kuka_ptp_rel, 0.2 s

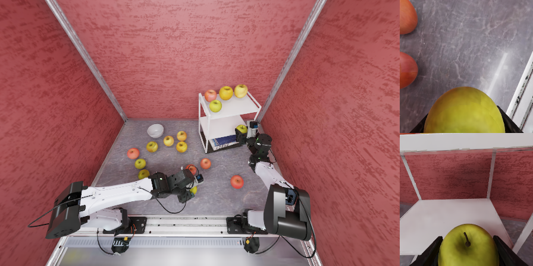R joints -9 82 43 33 -24 -1, 442 -310 243, 96 24 -10, 24 -97 -1, 64. L joints -66 86 56 -33 0 0, 145 -18 94, 19 -42 -89, -91 -41 0, 62. Camera -52 -62 799, 64 -1 -77, 0 -100 1

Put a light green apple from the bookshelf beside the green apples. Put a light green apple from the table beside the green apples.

R: PTP_REL {A1 -0.45, A2 -1.21, A3 -0.46, A4 -0.73, A5 -0.48, A6 -0.06}
R: GRIP(22.2)
L: PTP_REL {A1 0.14, A2 -0.47, A3 0.31, A4 -0.42, A5 0.08, A6 0.11}
L: GRIP(21.9)
